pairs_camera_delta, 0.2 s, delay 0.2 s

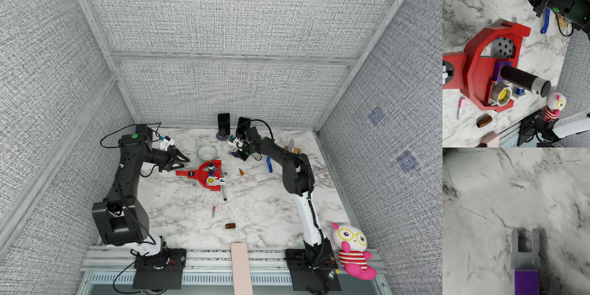R 89 41 1068, -51 26 82, 52 -67 54, 13. L -152 64 752, 73 25 64, 64 -60 -49, 33. Camera 882, 2 -62 -79

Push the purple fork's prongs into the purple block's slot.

R: position x=+4 y=-16 z=-27 rotation rx=+0.1 ry=+0.0 rz=-0.2 grip=-13 | L: position x=-7 y=+3 z=+9 rotation rx=-7.5 ry=-8.6 rz=-5.2 grip=+10
